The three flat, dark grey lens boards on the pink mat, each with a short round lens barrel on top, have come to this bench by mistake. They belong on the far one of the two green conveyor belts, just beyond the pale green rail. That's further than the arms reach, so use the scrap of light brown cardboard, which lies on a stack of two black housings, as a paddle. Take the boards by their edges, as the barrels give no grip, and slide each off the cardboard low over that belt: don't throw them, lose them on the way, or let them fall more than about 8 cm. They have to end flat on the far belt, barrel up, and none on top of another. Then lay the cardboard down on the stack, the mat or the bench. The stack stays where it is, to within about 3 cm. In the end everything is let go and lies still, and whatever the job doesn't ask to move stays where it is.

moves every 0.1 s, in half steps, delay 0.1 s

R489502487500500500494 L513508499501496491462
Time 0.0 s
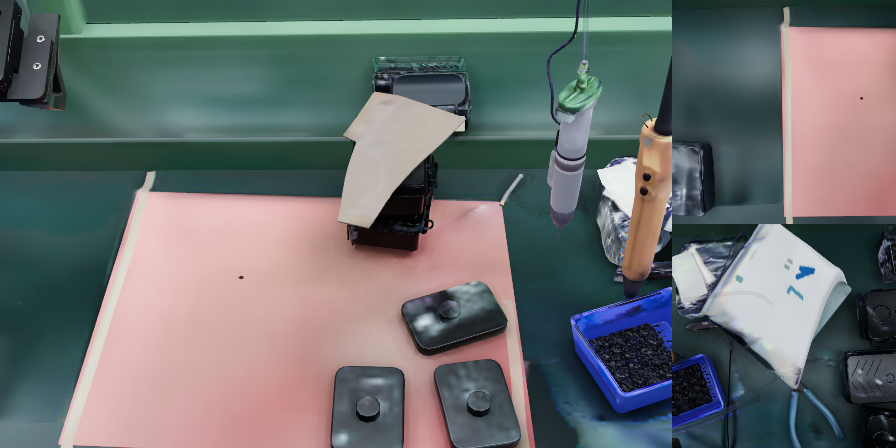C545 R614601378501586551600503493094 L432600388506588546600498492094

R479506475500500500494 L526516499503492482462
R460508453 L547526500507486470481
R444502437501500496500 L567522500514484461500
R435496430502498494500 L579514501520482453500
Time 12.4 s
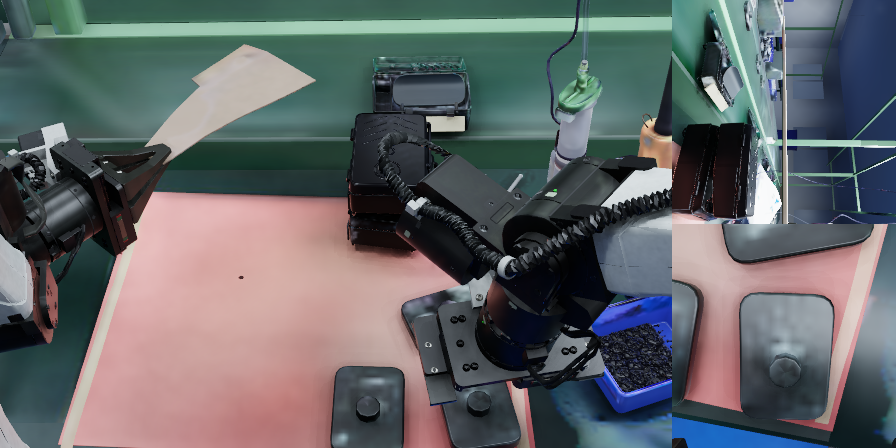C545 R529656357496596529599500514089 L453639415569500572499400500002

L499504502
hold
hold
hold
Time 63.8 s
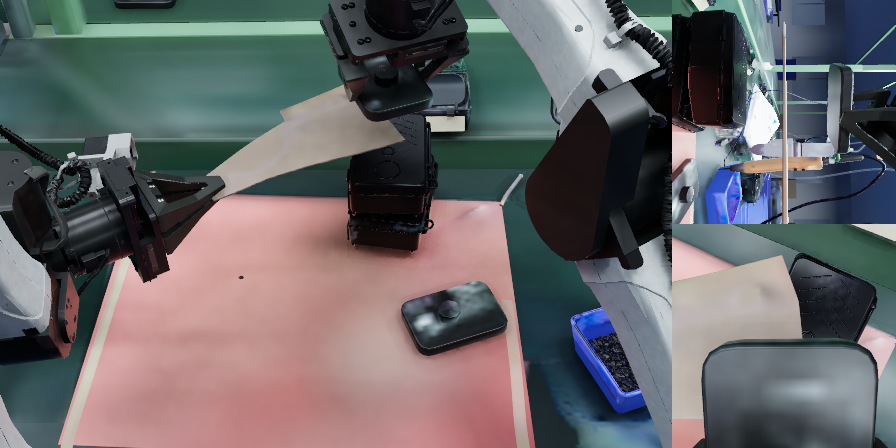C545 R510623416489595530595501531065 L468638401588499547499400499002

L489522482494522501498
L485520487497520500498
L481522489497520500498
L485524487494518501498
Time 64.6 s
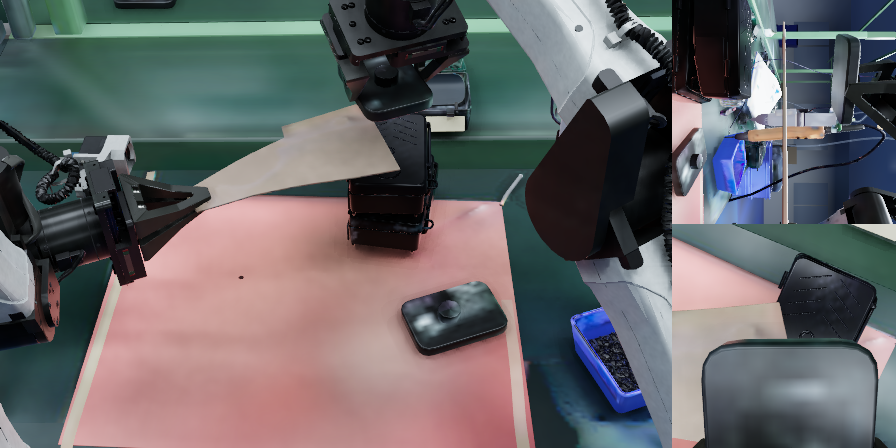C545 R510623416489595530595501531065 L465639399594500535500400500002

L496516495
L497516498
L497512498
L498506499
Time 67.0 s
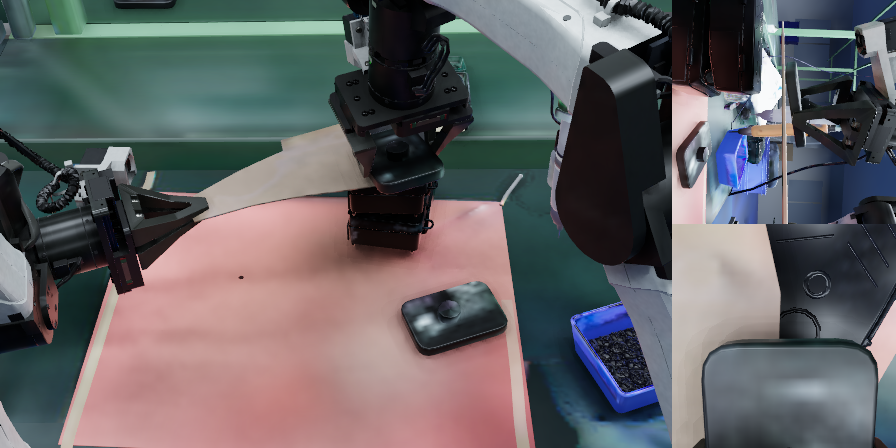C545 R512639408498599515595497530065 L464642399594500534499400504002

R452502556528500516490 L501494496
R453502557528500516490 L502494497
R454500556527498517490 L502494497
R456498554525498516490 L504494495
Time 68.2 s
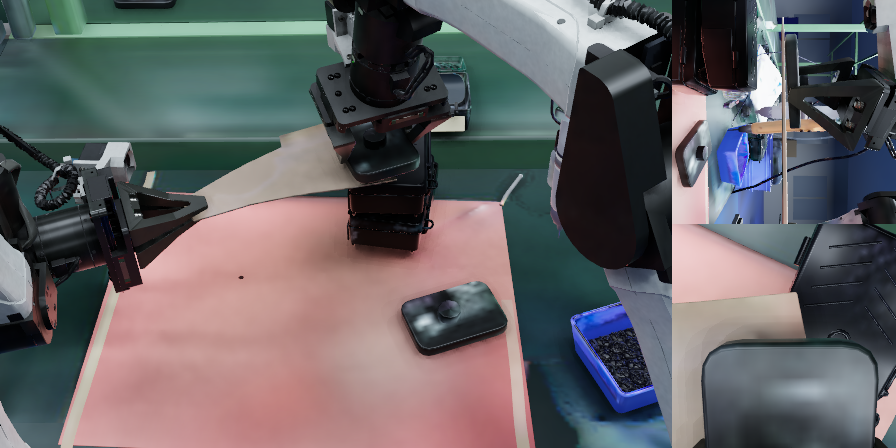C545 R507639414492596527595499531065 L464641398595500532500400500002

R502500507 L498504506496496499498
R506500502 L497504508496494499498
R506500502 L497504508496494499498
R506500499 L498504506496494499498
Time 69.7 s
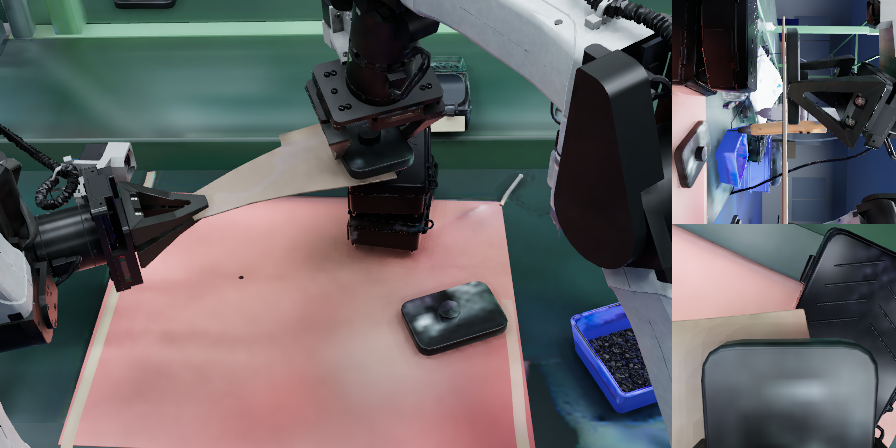C545 R506639415491595528595500531065 L464641398594500533499400501002

hold
R500500497500500500522
R501498498500500500522
R501500498500500500516
hold
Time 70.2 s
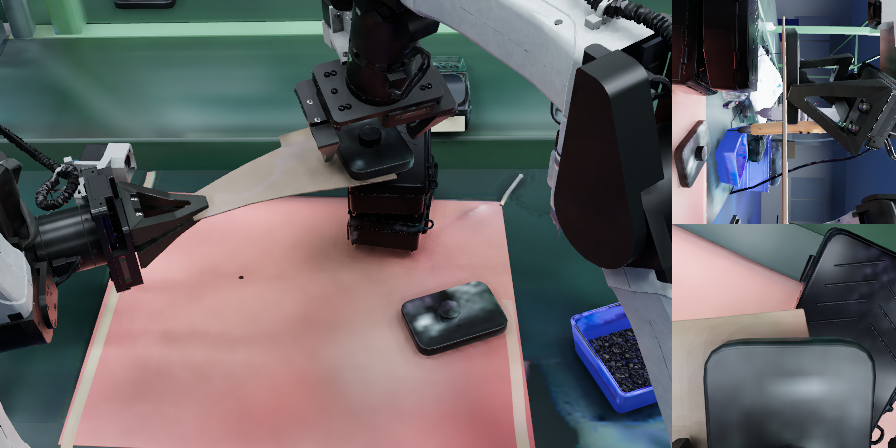C545 R506639415491595528595500531085 L464641398594500533499400502002

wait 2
R504474491
R507448483
R512436474500484500500 L492500529500490500498
R516432467500470500500 L486500557499480502498
R520452465500462500500 L478500585499470502498
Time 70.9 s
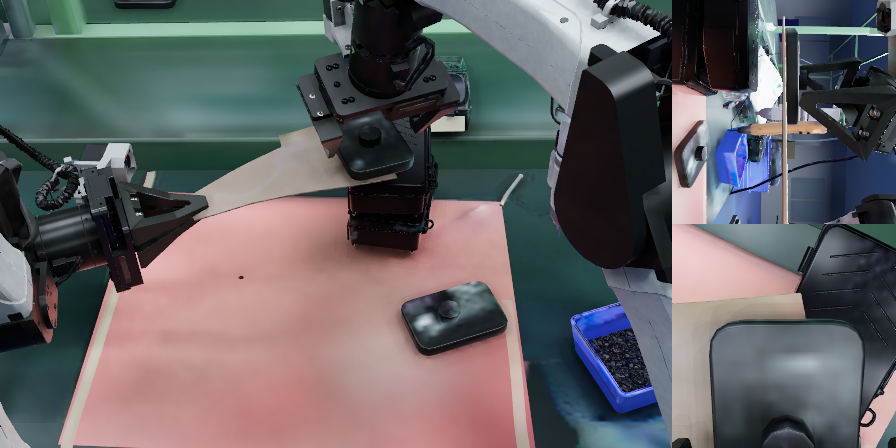C545 R507637413491596526594499534085 L464641399594500534499400502002

R519454467502460501500 L473502602499464502498
R521458471505462504500 L472510606494462501498
R516464482505472504500 L480516582493470500498
R515470483505474504500 L480516582491470499498
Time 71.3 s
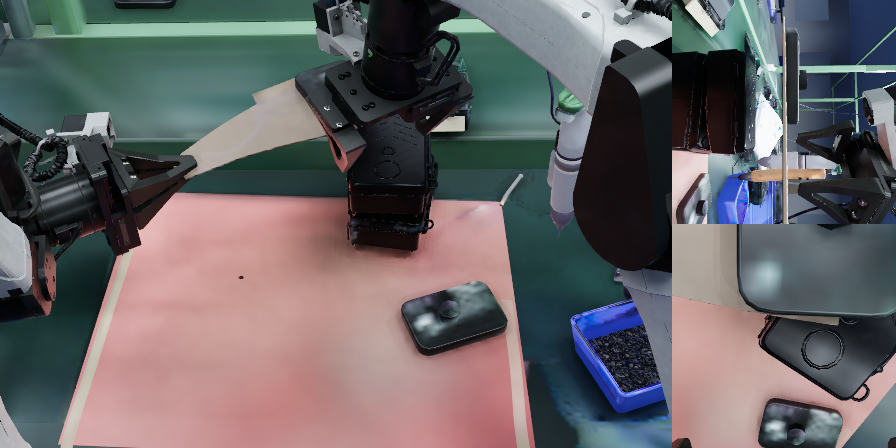C545 R509635408489597521586499551085 L460639412588500548501400499002

R512474484505472504500 L478516588493468500498
R514474481505468504500 L475516603493464500498
R512468487508474506500 L479514583493470500498
R510466490509474509500 L477516582493470500498
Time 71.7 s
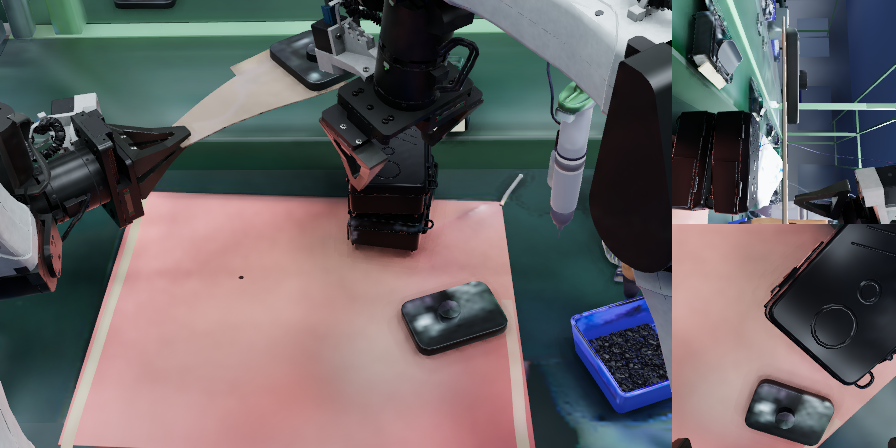C545 R511636405489598516578499562085 L457639423580502560502400500002

R510466490509472509500 L475516588493468500498
R510470490509468509500 L473516602494464501498
R506470495510474507500 L480516582496470499498
R505470494510472507500 L483520581493470500498
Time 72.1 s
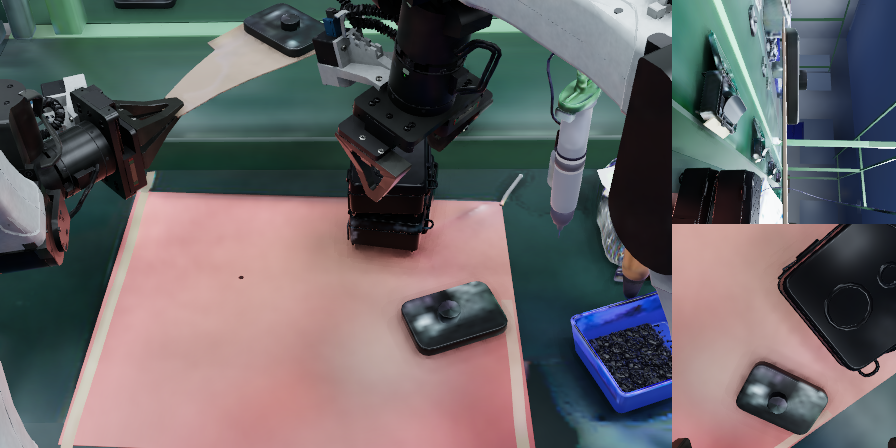C545 R514636403487598513569500572085 L453639435571503570502400502002

R506470492510470507500 L487524589492466501498
R511472485507468508500 L488526605492462501498
R508470493509476509500 L489522579494470501498
R507470490509474509500 L491530577492470501498
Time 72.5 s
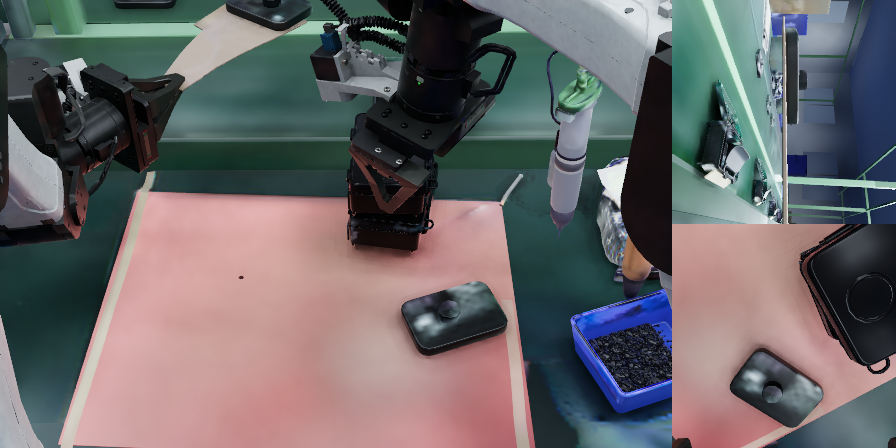C545 R515637401486598510559501581085 L452640446560506580503400505002

R507472488507470508500 L489532583489466502498
R510474483507466508500 L494532600490462503498
R512474484507466508500 L499534603489460502498
R513474482507464508500 L496540604488458503498
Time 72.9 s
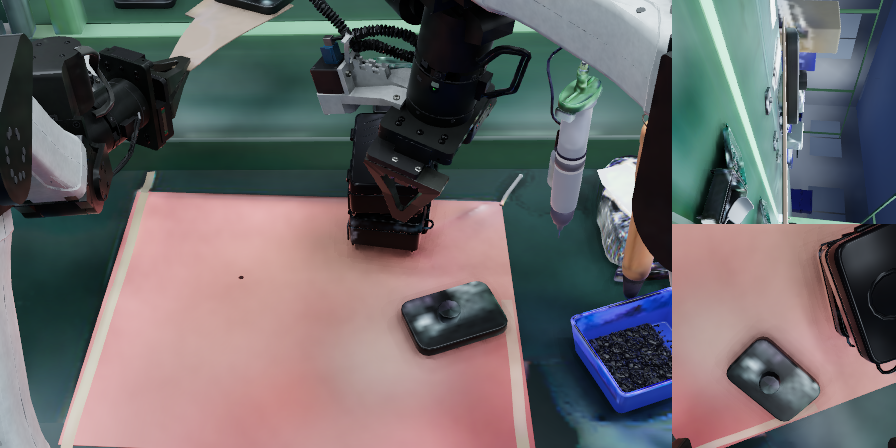C545 R516637399484599507546501589085 L452642458548510587504400509002

R512474484507464508500 L490542602488458503498
R511478481505462506500 L489542601488456503498
R513482479505462506500 L487542599488456503498
R515482476504462505500 L490544599486456502498
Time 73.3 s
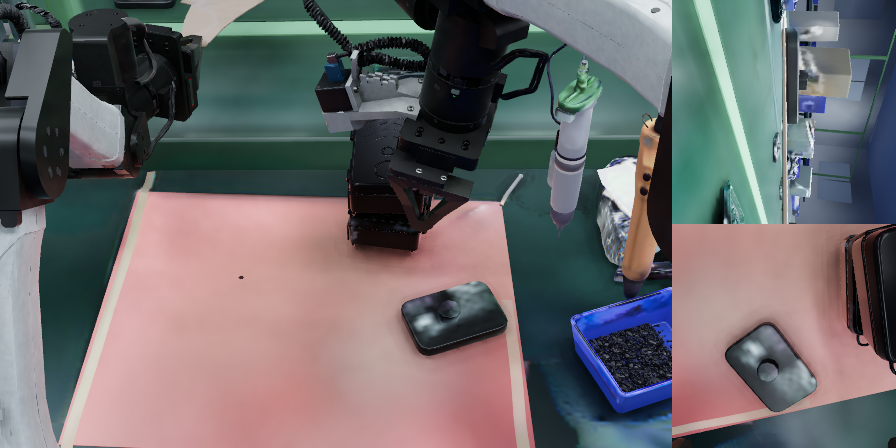C545 R518638397483599504530501595085 L453645472532515593504401515002

R514492478505464504500 L491544597486462502498
R513500482505464504500 L492544596486468502498
R513508485505462504500 L493548594486472502498
R513518492506462505500 L497550592484480501498
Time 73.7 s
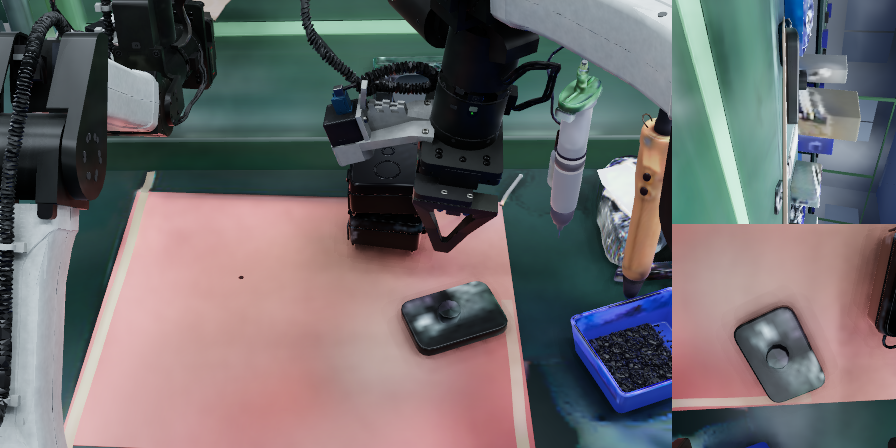C545 R520641393485599498513504599085 L453646488517520597503402519002

R510522497509462504500 L501554587482486501498
R508520499511464505500 L505556575482492501498
R501502506512474507500 L504556545484494501498
R504502508512474507500 L506568529483496500498
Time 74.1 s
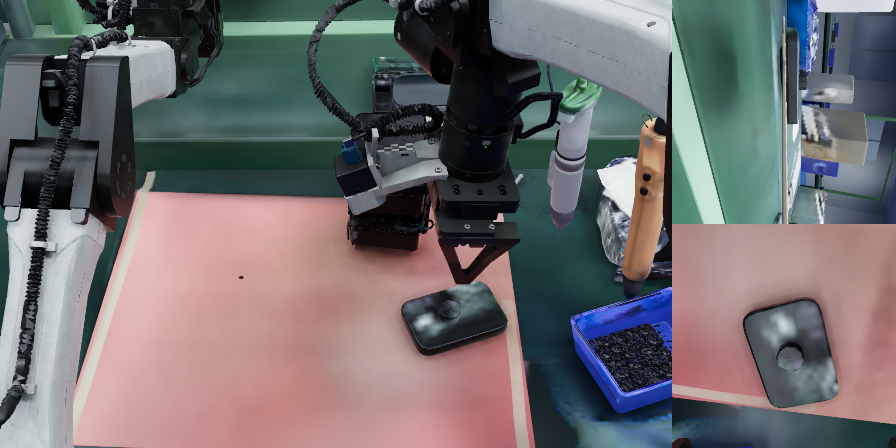C545 R522649391488599493495506600085 L453647502511523597503403523002

R506504509512474507500 L505572524483496500498
R509512504510472503500 L507566528487498501498
R509508504510476503500 L506562522489498502498
R507502508512480504500 L506560512489498502498
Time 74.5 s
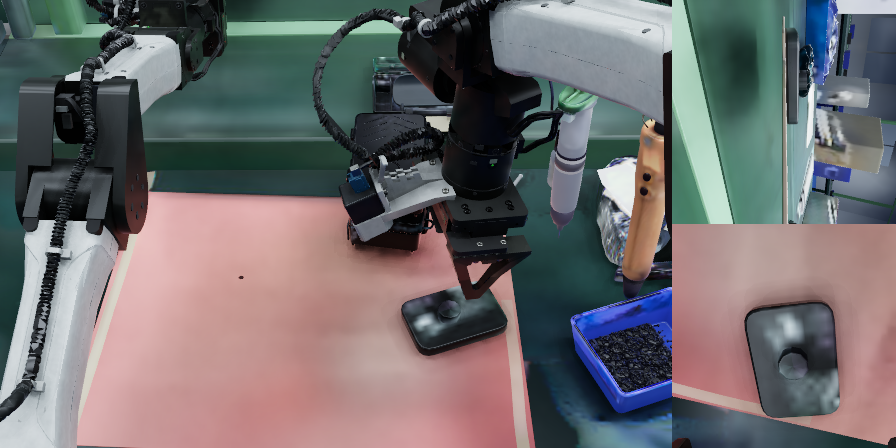C545 R523653390488599492482505598085 L453652506511529595503404529002

R506496509510484503500 L505558506490498500498
R506494509510488503500 L505556506492498501498
R507492510510490503500 L505552506494498501498
R510496507509490501500 L505552506
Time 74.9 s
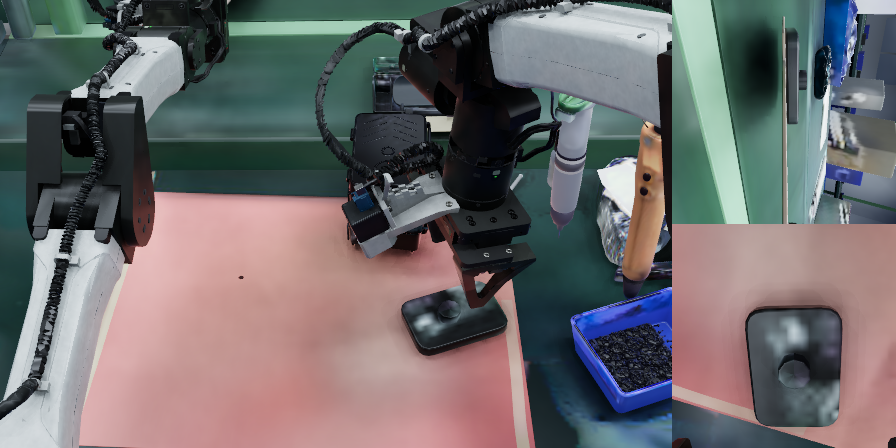C545 R523656390488599492474504596085 L453656507511534594503406534002

R510494507509490501500 L505552506494498501498
R507490508509494501500 L505542506
R507486508509496501500 L504536505
R506484509507498500500 L504538501
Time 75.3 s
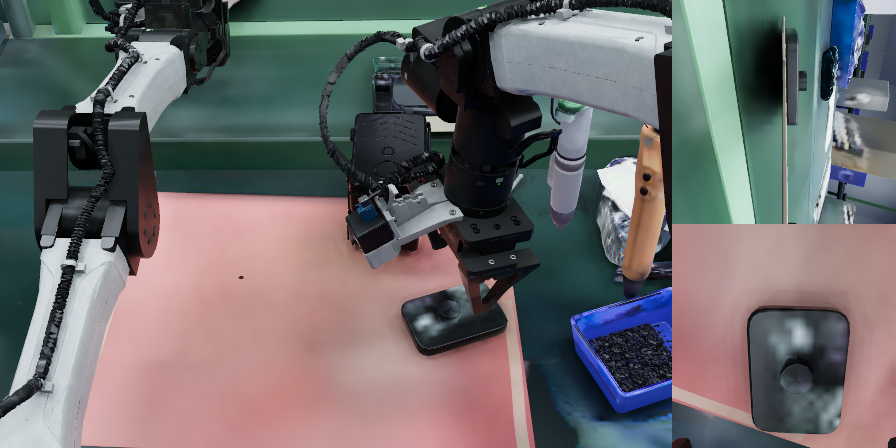C545 R523658390488599492469504595085 L453658507510535593503406535002

R507484508507500500500 L505536504
R507482508507500500500 L505532504
R507482508507502500500 L505534504
R507484508507502500500 L504534501
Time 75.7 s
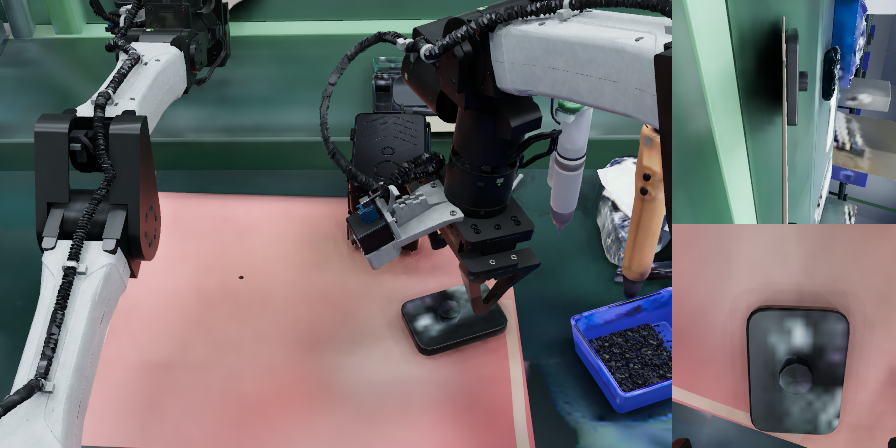C545 R523658390488599492469504595085 L454658507510535593503406535002

R504486505507500500500 L503528500
R502492504 L503528500
L501526498
L500524497
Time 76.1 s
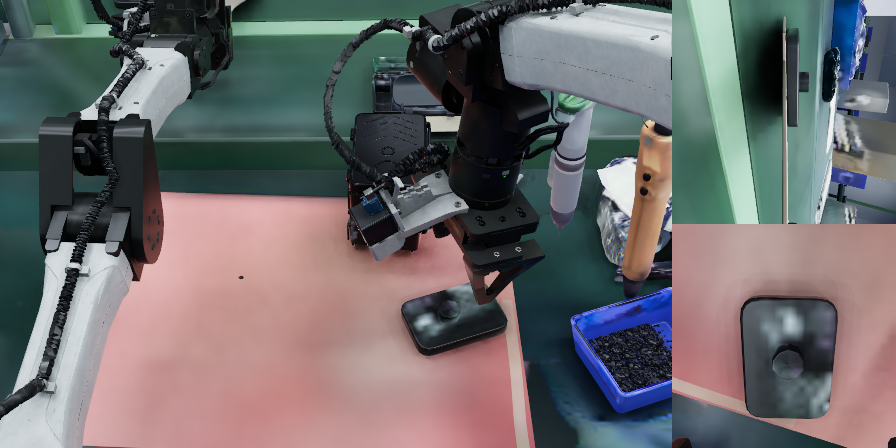C545 R524655391488599496469500595085 L454659508510534594504406534002

L500520497
L501520496
L501518496
L499518494493500500498
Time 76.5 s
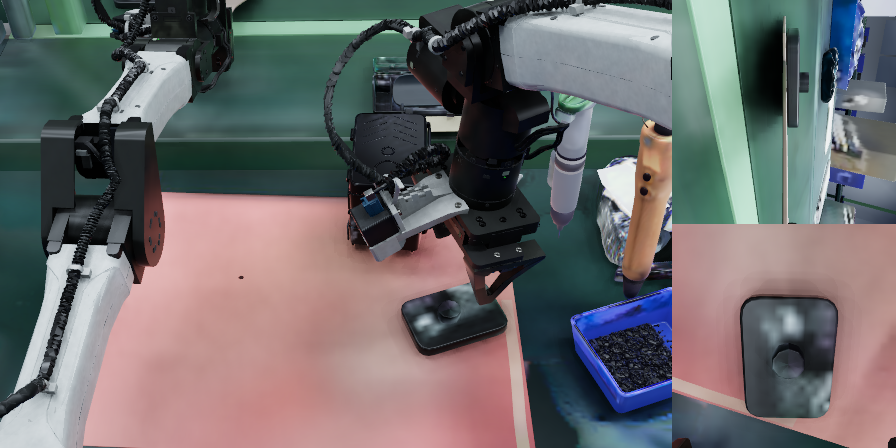C545 R524655391488599496469500595085 L454660508509533594503406533002

L499518494493500500498
L499518494493500500498
L499518494
L499518494
L499518494
L499518494
L501514496
L500510497
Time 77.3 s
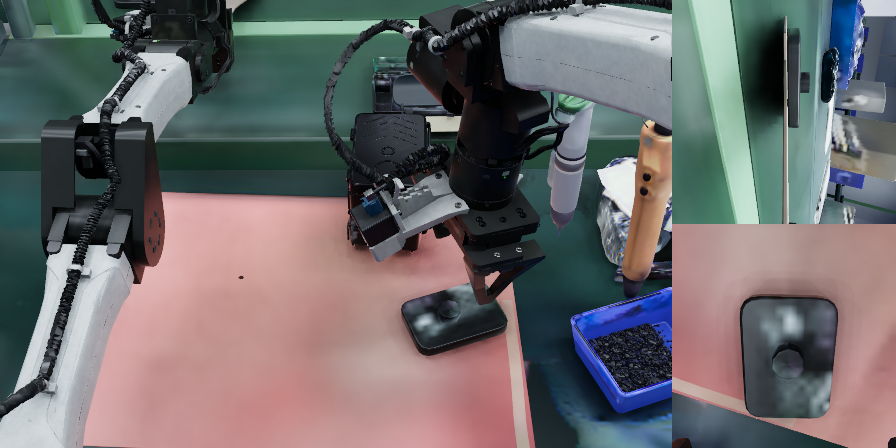C545 R524655391488599496469500595085 L454660508509533594503406533002

L501510496
L500510497
L500512497
L500510497
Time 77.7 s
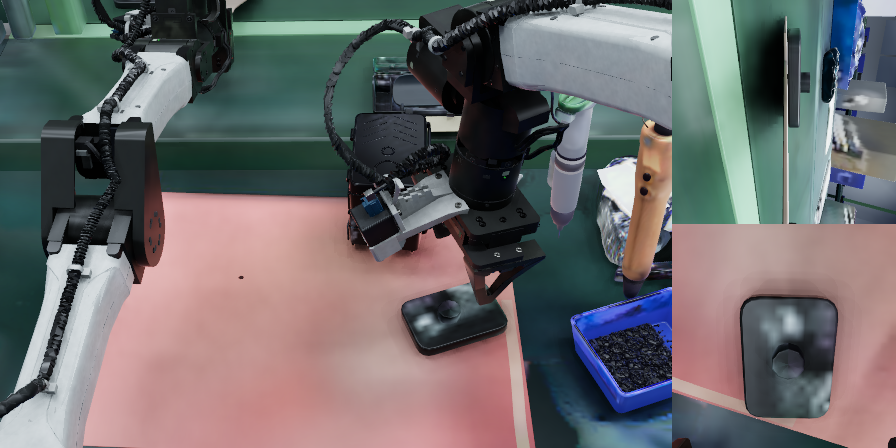C545 R524655391488599496469500595085 L454660508509533594503406533002

L500512497
L500512497
L500512497
L500512497
L500512497
R498514499 L499502482492500501498
R496526499498502499500 L496492465484500501498
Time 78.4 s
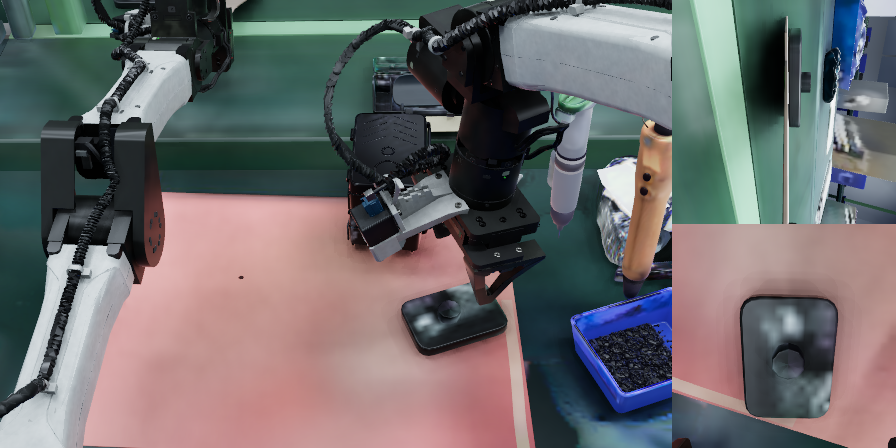C545 R524655391488599496469500595085 L454660508509534594504406534002

R491546499 L495472449479500502498
R489560502 L494456441476500502497
R490568503500506500500 L492466430479500502497
R486570505 L492472420482500501498
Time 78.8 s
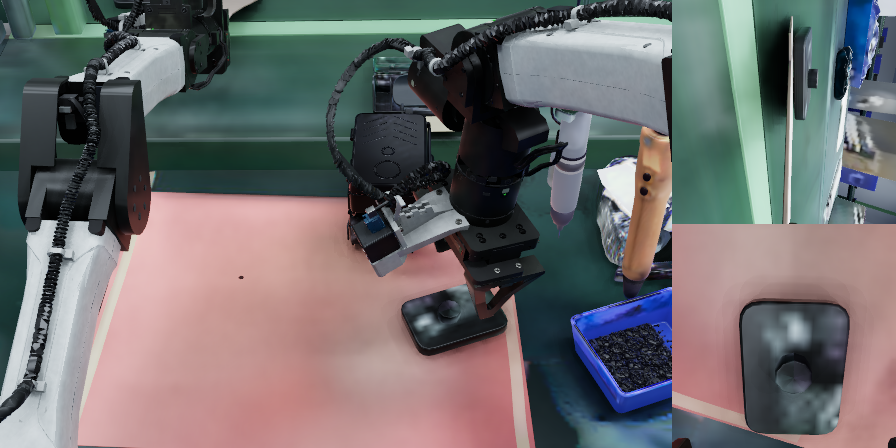C545 R525661390488599496469500595085 L454658502509541591504409541003

R485556507 L492470420494500501497
R484542508 L493472428503500500497
R484532505 L494470444508500499497
R486528502 L495466456511500498497
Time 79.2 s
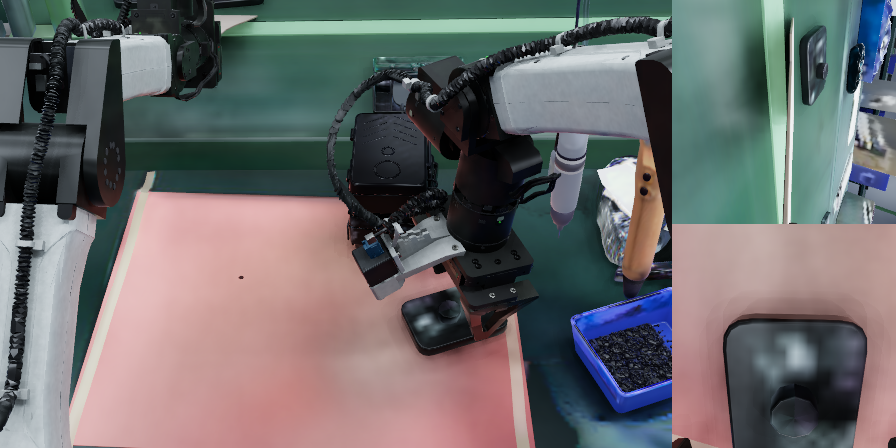C545 R524668390488599496469500595085 L452656489509545589504411544003

R488524499 L497464470510500500497
R492526497 L496458475510500500498
R492526497 L498454476509500501498
R492526494 L497452473509500501498
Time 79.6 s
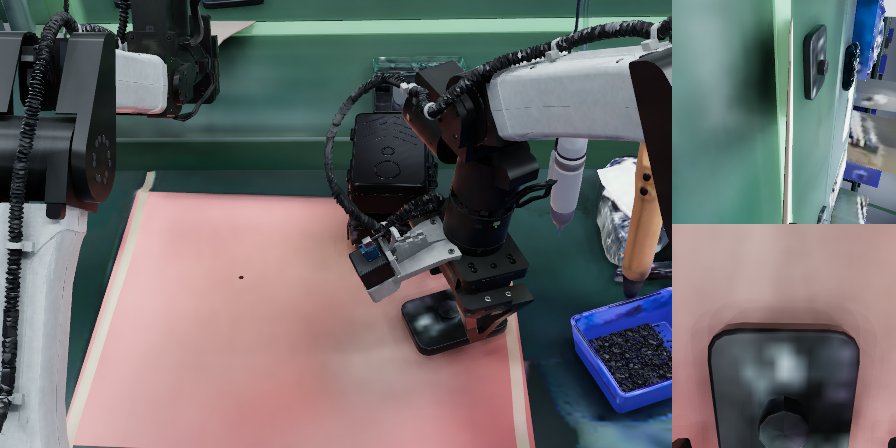C545 R523669391487599498469498595085 L452657485509542590503409542003

R492526494496504499500 L496450475509500501498
R492524494 L498450479512500501498
R491524496 L499448482512500501498
R492524494494504498500 L499444484513500499498
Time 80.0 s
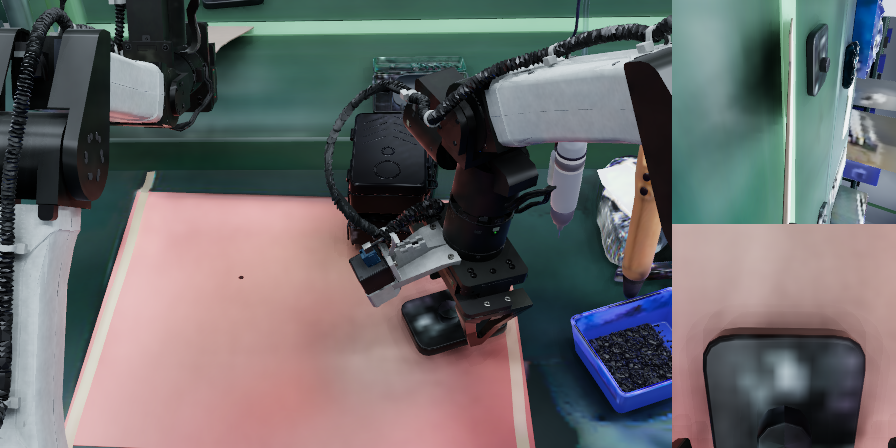C545 R523671391487599498470498595085 L452657481509541591503409541003

R492522494494504498500 L499444492512500501498
R493518492494504498500 L498444496512500501498
R492516494 L498444499512500501498
R492514494 L498444499512500501498
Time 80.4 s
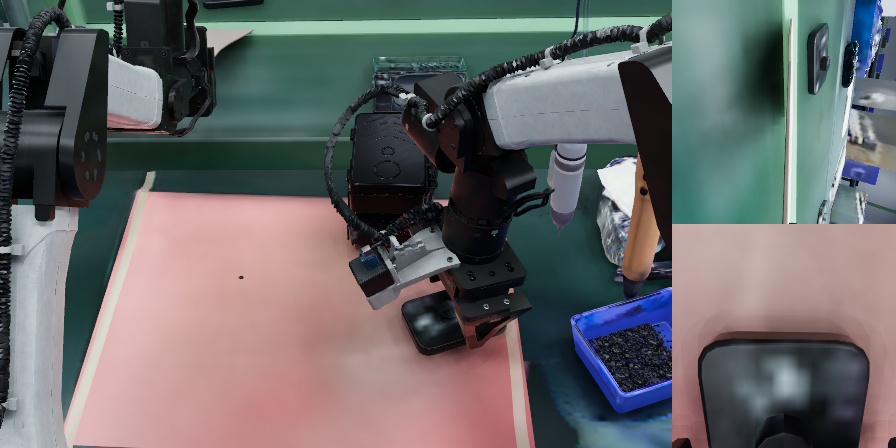C545 R523672391487599497470499595085 L451657480509541591503409541002

R494512495 L500444500512500501498
R494506498 L498442499512500501498
L499444502512500501498
L499448504512500501498
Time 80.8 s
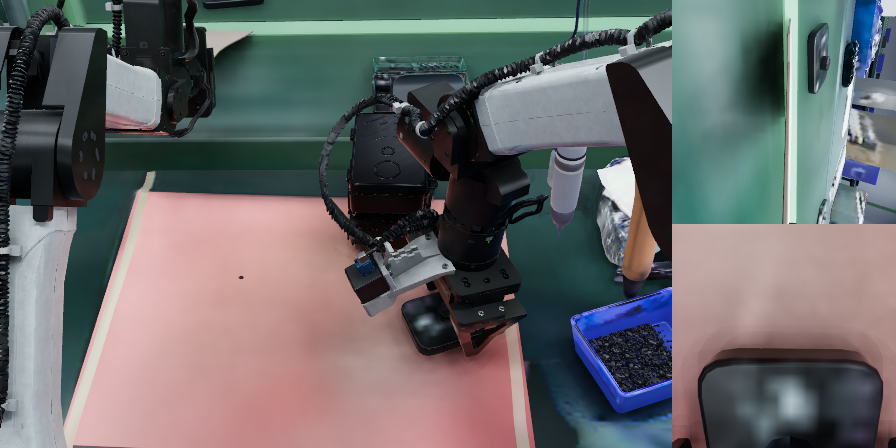C545 R523674390488599495471501596085 L451657479509541591503409541002

L501452508512500501498
L500458510513500499498
L500462510513500499498
L502464511513500499498
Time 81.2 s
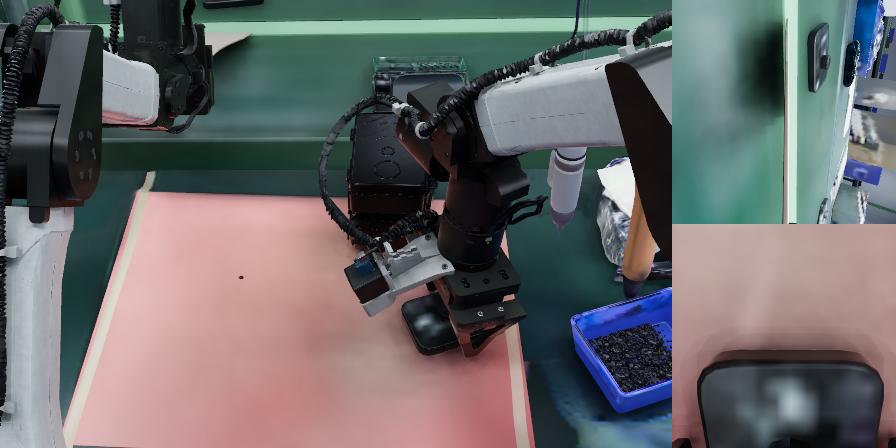C545 R523674390488599495471501596085 L451656478509542590503409542002

L502464511513500499498
L500464510513500499498
L502464511512500501498
L500466510512500501498
L500468510512500501498
L500470510510500500498
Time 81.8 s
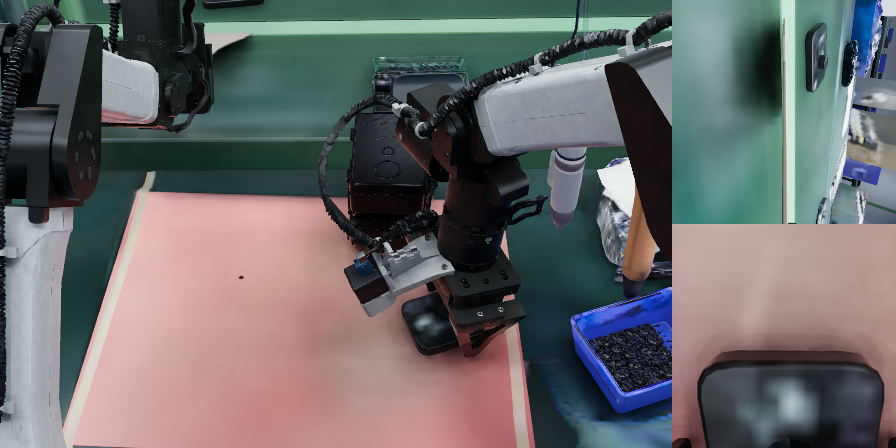C545 R523674390488599495471501596085 L451655478509542590503409542002

L500472510510500500498
L500476510510500500498
L500482507507500500498
L501488506
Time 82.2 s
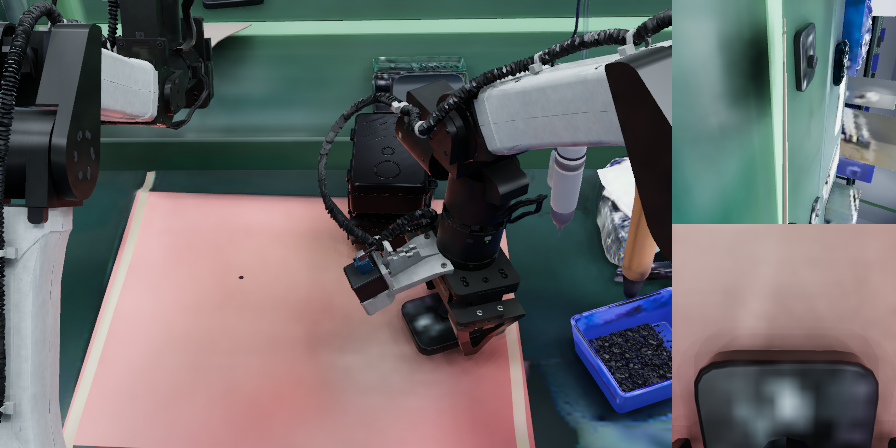C545 R522674390488599496471501596085 L451653479509539592503408539002

L500492503
L500494503
L500496503
L500496503
L500496503
L500496503
L500496503
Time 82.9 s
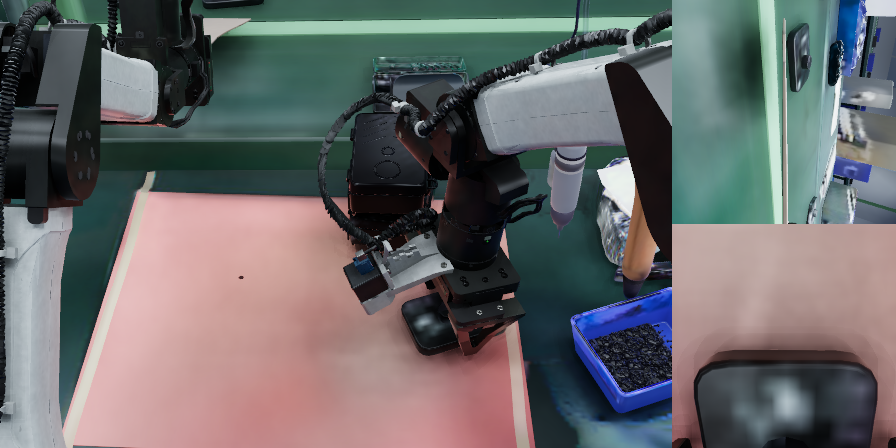C545 R522674390488599496471501596085 L451652479509538592503407538002

hold
hold
hold
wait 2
R500502500500500500465 L499498477504508498498
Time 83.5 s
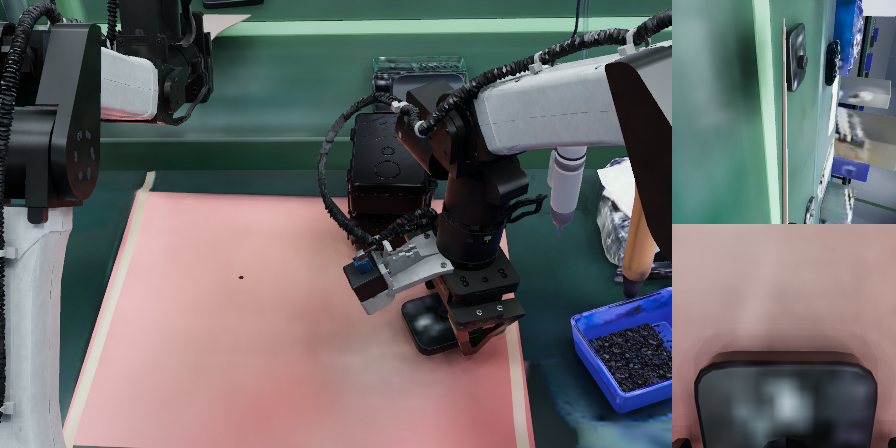C545 R522674390488599496471501596085 L451651479509537592503407537002

R500502500500500500465 L499492457510516497498
R501504498500500500481 L497488429515526493498
R502502501503500500487 L500484416519532491498
R502502501503500500487 L494484426519530491498
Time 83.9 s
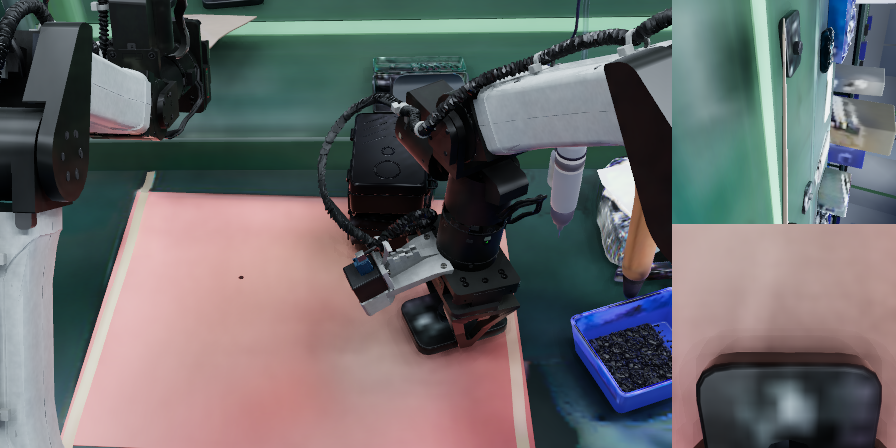C545 R522674390488599495471501596064 L452649472515534593504406533002

R500480497503500500487 L497480426521534491498
R499458494 L505478419524538490498
R500446493 L509484420521536491498
R500420493500504500490 L509482423521536491498
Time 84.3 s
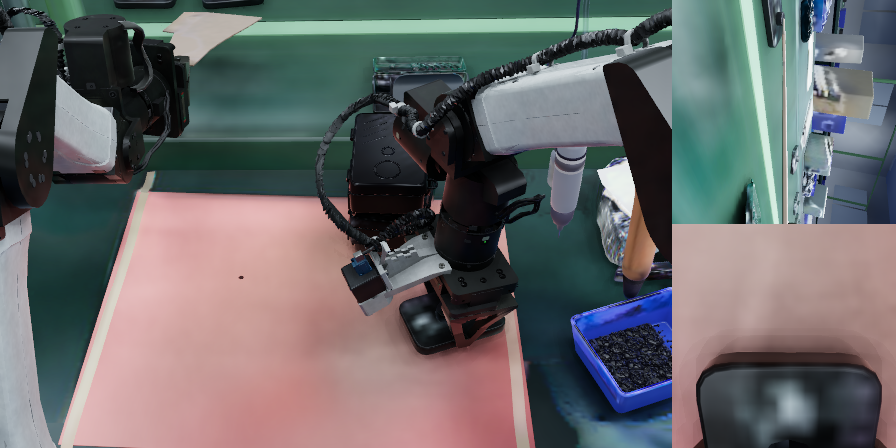C545 R522673390488599495471501596064 L450646461527524593504403524002

R501396488502508501490 L511480424523536492498
R499380484502512501490 L510482415522538494498
R504402478500512500490 L508488434516530495498
R502408477497522500490 L511490427516534495498
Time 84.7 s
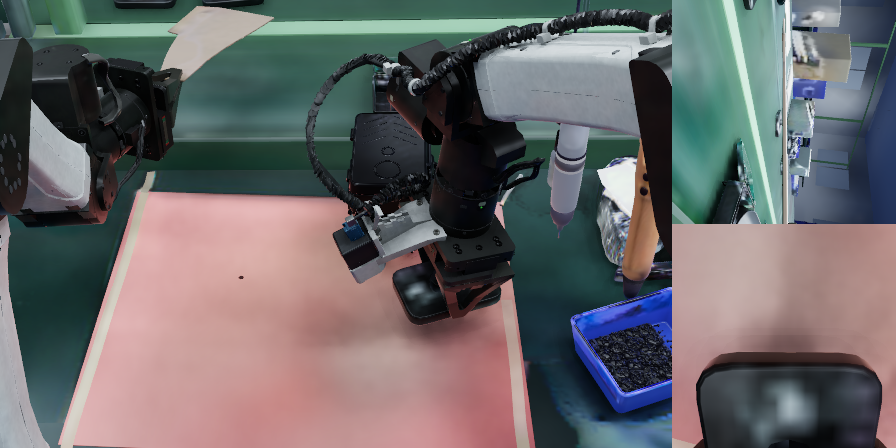C545 R520662392487599498472498596064 L449643452540514590503401514002

R502412477493534500490 L516492413516538495498
R500414483494536501490 L517498409512538497498
R495402486496540502490 L521500404511542495498
R496398482496544502490 L529498400511546498498
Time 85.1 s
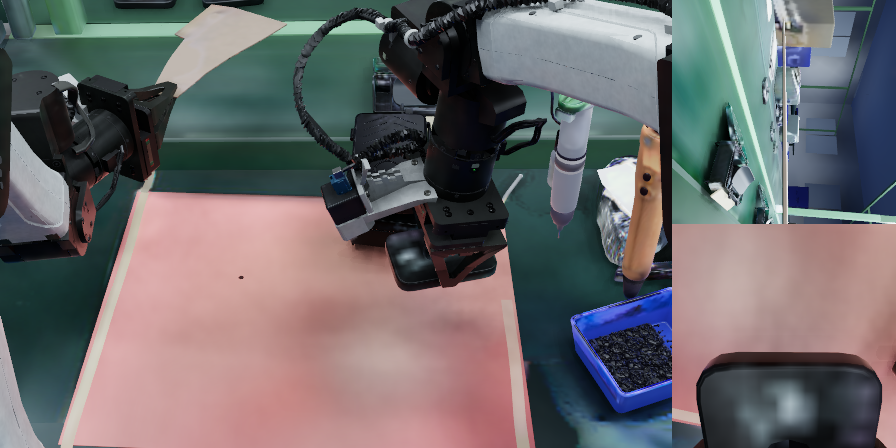C545 R518652392486599499484499599064 L450641442552506585502400506002

R499406482496542502490 L528504404508542499498
R499420484496544502490 L531510399506544499498
R501432486495546504490 L534514396504548501498
R502442487495542504490 L531518404502544501498
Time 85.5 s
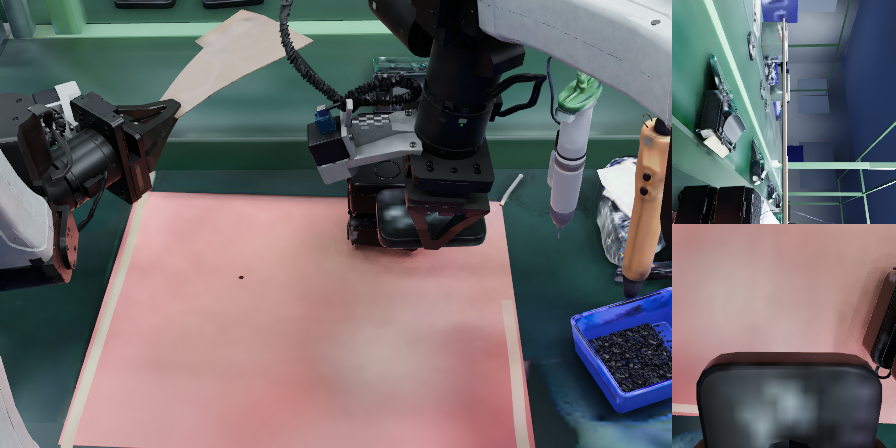C545 R516640393483599502503498600064 L453639431566501575502400499002

R501454496496544505490 L531520399502544501498
R499464502496546505490 L533522393500546503498
R498472503498542503490 L530522401500542503498
R496476509499542504490 L530522398500544503498
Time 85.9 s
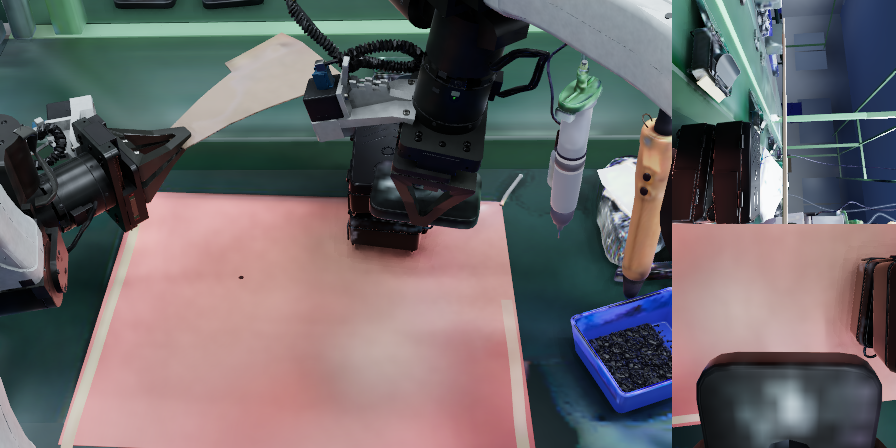C545 R515634394481598506522498598064 L458638420579499561503400495002

R493480512499546504490 L530522391500546503498
R496484512499540504490 L526526400496542502498
R493484520499546504490 L522524405496540502498
R491482526501550506490 L522524409496538502498
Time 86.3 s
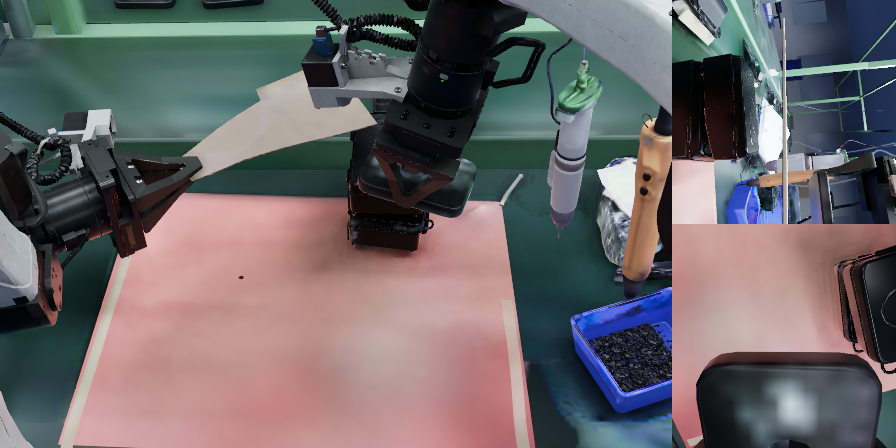C545 R514631396479597510539499592064 L462638408589499546504401490002

R488478531502556507490 L514528426491528499498
R489478532504560505490 L510532445485520497498
R488482541505562504490 L503532462482512497498
R491488550506564502490 L501532471481508496498
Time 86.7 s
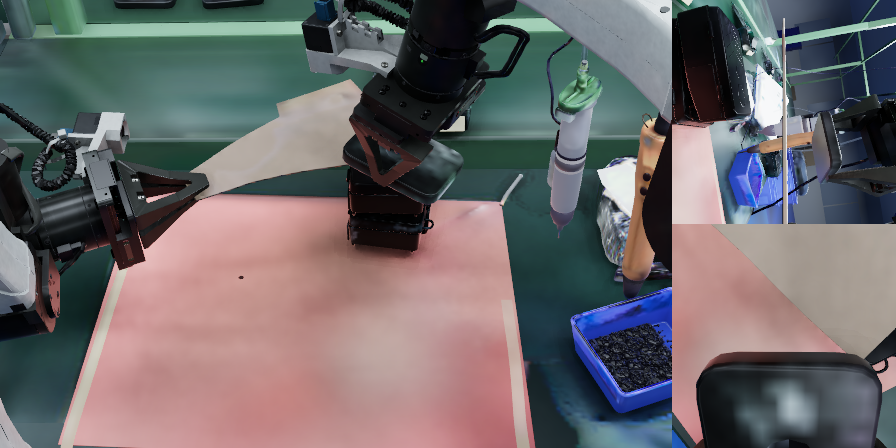C545 R511628399477596515560502580064 L464637402593499536505402483002

R491496560506566499490 L500532473481506496498
R494502565507566498490 L499532474479506495498
R494504570507566498490 L498528479481506496498
R496504566505566496490 L499522487485504497498
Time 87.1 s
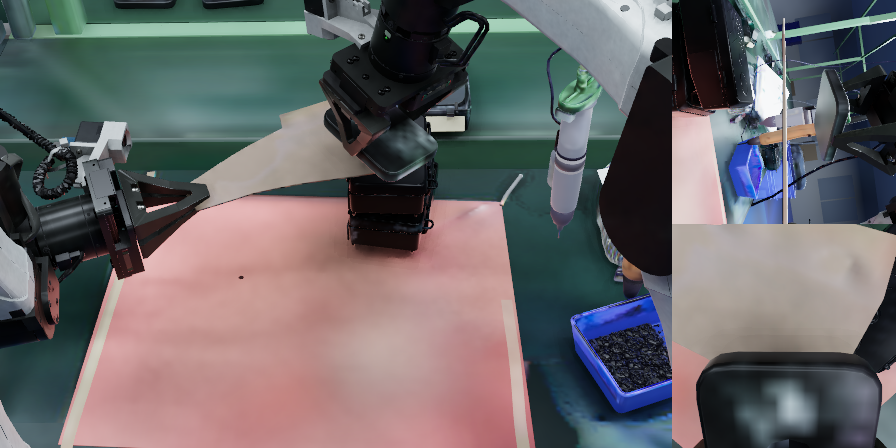C545 R507628407479595522579504561064 L464638399594499534504401486002

R502516556502556494490 L500518493487502498498
R508528540497544490490 L501514498491500499498
R515536523494534488490 L500510500494500498498
R517530517494526488490 L499506502
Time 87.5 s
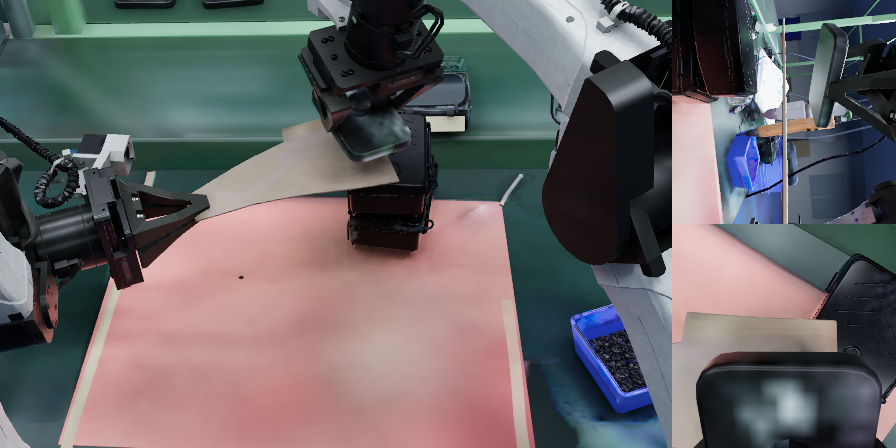C545 R504631415483595526591505541064 L465640398595500533503400491002

R517524510497518488490 L499504502
R519516509498512489490
R518514506500510490490 L500494500
R517516507500508490490 L500496500
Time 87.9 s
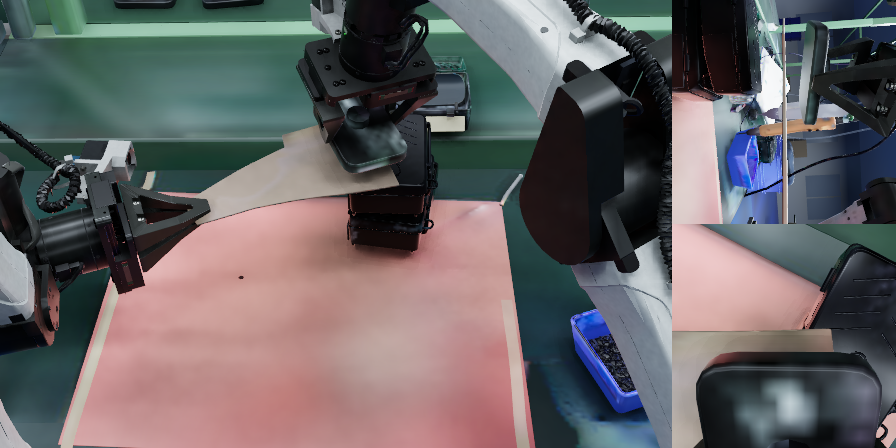C545 R503636416486596522593505535064 L464642398595500533502400493002

R517518507500508490490
R517524507498506489490
R517522507498506489490
R517518507500506490490
